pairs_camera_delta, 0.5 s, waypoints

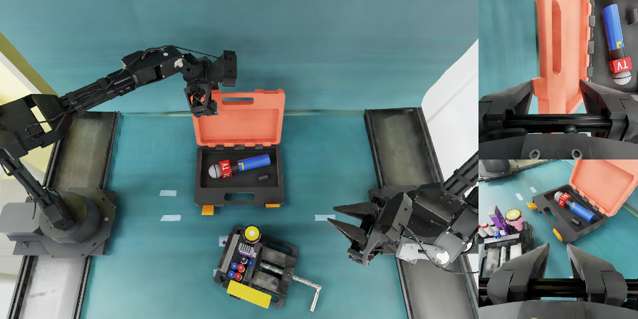R 218 128 682, -75 -25 62, 54 -77 34, 24. L -65 -161 834, 35 26 90, 1 96 -28, 65. Camera 873, -2 -42 -91

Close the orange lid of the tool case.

R: position x=+0 y=+0 z=+0 rotation rx=+0.2 ry=+0.0 rz=+0.2 grip=-1 | L: position x=+0 y=+69 z=-42 rotation rx=+5.5 ry=+0.1 rz=+0.2 grip=+1
